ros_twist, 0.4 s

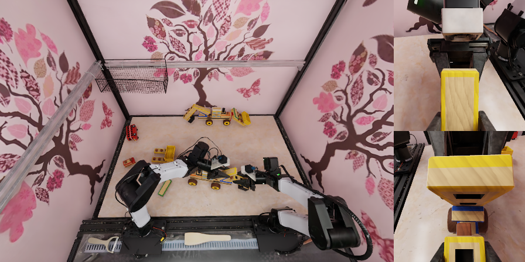R 196 -141 111, 15 93 -33, 99 -16 -1, 31. L 209 -92 154, -19 -92 -35, -98 20 1, 31. Camera -123 63 887, 63 -1 -77, -2 -100 0

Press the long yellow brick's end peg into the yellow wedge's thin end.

right_twist: {linear: {x: 0.014, y: 0.003, z: 0.076}, angular: {x: 0.05, y: -0.13, z: 0.00}}
right_gripper: {position: 0.018}
left_twist: {linear: {x: 0.003, y: 0.007, z: 0.001}, angular: {x: -0.01, y: -0.01, z: -0.01}}
left_gripper: {position: 0.018}
